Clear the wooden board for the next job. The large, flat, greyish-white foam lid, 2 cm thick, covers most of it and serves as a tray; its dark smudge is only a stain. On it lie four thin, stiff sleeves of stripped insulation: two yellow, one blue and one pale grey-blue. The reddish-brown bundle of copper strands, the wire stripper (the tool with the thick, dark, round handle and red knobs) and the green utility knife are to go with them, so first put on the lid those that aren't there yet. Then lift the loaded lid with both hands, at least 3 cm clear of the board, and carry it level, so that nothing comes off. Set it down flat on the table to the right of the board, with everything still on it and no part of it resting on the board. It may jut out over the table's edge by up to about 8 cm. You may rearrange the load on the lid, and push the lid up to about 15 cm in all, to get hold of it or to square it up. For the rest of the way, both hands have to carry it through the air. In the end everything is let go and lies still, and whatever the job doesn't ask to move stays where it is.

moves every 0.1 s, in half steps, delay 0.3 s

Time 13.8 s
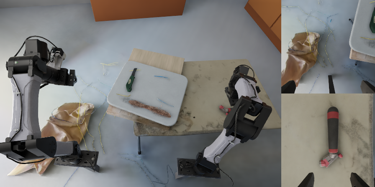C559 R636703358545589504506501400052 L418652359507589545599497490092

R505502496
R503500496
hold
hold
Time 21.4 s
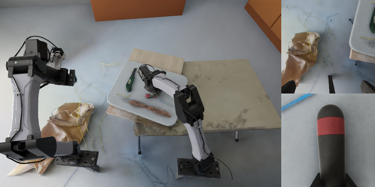C559 R529721388529589536581498441028 L418652359507589545599497490092

R500494504
R499494503
R497494504
R499494503
R499496503
R499496503
R498496501
R500496500
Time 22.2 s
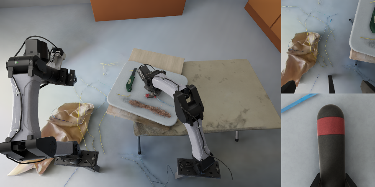C559 R529721388529589536581498441028 L418652359507589545599497490092

R500496500
R502496499
hold
hold
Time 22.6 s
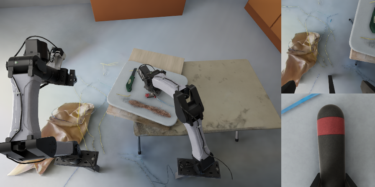C559 R529721389529589536580498441028 L418652359507589545599497490092

hold
hold
hold
R500498500500500500518
R499498498500500500518
R499498498500500500516
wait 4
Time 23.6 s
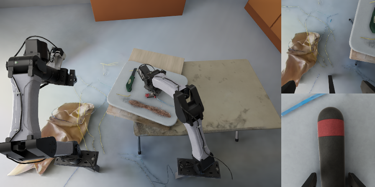C559 R529720389529588537580498440045 L418652359507589545599497490092

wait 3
R499474498 L510520513497504493460
R499448498 L522540523492506484460
R516404492507498506500 L542578547487514468479
R538370482514498511500 L561606569483520455500
R587390455531494523500 L573622585483522444500
R631426439546490534500 L579620593485524439500
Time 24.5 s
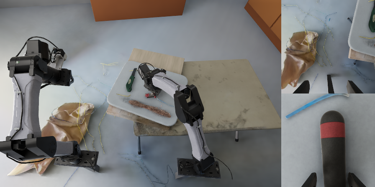C559 R528716390528588538580500440045 L420657360513590541599492488053

R647468442559488541500 L581616594488524435500
R630476475574484550500 L586612595489526434500
R607470497584476553500 L587614587491526434500
R601458499591472553500 L589614582491526434500
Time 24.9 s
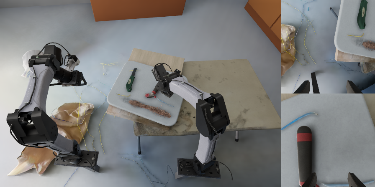C559 R551705374521585548577516439045 L430679372540589524592464484052

R565480512587470545500 L584616558494522445500
R528504522582466535500 L581614537499518456500
R476514538565464521500 L571584515506512471500
R453510542551468509500 L559564503508508479500
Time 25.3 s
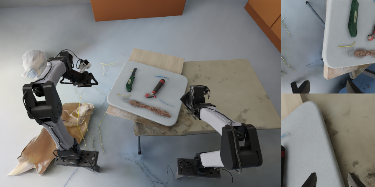C559 R578711365505570572565552444045 L440702385564576510576438483052

R459472544546476503500 L537534503506504484500
R470452536539482499500 L524516504503502488500
R476450524532484498500 L518508501499502489500
R477468513522486499500 L517508494495502489500
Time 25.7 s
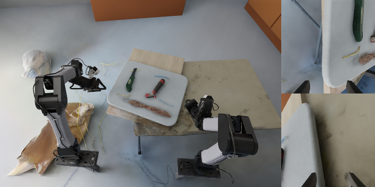C559 R576721367493558581563566458045 L447714386571570509570432477052

R478480504514486498500 L517508490493502490500
R478488501511486499500 L516510488493502490500
R480490500508488498500 L515508489494502492500
R487492501508492498500 L511506490495502494500
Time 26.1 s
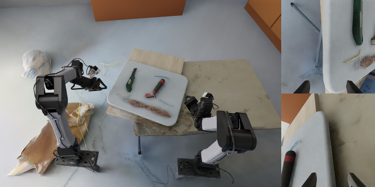C559 R576716370492550586563569466045 L448714387572569511569432475052

R492494502505496497500 L506502495
hold
hold
hold
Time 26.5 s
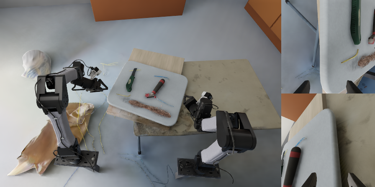C559 R573715370487547588565570472045 L449715386574566509566429476052

R502502499
R502504499
R504504498
R504502498
